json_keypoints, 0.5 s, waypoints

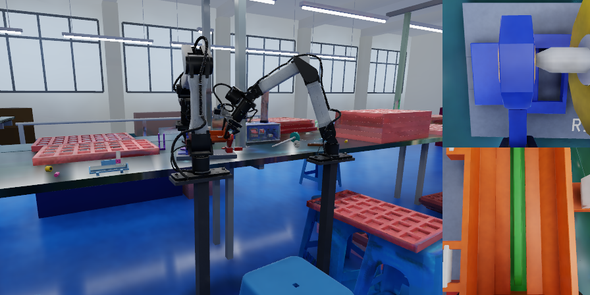R 324 58 107, 36 46 -81, 93 -27 25, 68. L 319 252 85, 24 -5 -97, -27 -96 -2, 10. Camera -882 649 288, 89 -42 -18, -43 -90 0
{"right": {"points": [281.3, 2.9, 204.1, 283.2, 70.2, 95.5, 364.8, 46.3, 117.7]}, "left": {"points": [290.5, 258.1, 201.7, 314.9, 238.0, 85.0, 322.8, 266.7, 85.5]}}

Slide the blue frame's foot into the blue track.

{"right": {"points": [281.4, 3.0, 204.2, 301.8, 64.7, 100.5, 346.2, 51.8, 112.6]}, "left": {"points": [284.9, 243.6, 204.4, 308.7, 224.2, 87.9, 314.4, 243.4, 87.6]}}
